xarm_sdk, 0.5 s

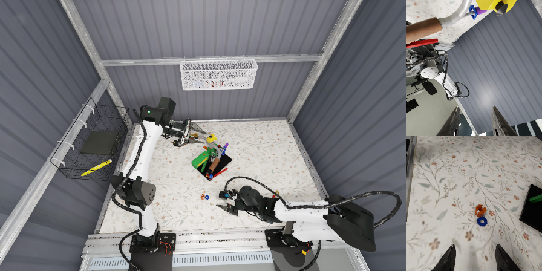R 153 -2 77, 31 80 -52, 95 -28 14, 46. L 311 68 364, -8 -91 -40, 82 -29 50, 37. Camera -118 74 898, 64 -1 -77, -3 -100 -1
right.set_servo_cartesian([152.8, -2.4, 77.0, 164.9, -57.4, 86.6])
right.set_gripper_position(418)
left.set_servo_cartesian([310.5, 67.5, 364.2, 129.3, 50.3, 26.9])
left.set_gripper_position(340)

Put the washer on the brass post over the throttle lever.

right.set_servo_cartesian([175.2, 3.1, 50.3, 176.6, -60.3, 78.7])
right.set_gripper_position(421)
left.set_servo_cartesian([306.4, 66.5, 365.9, 129.8, 54.6, 27.0])
left.set_gripper_position(345)
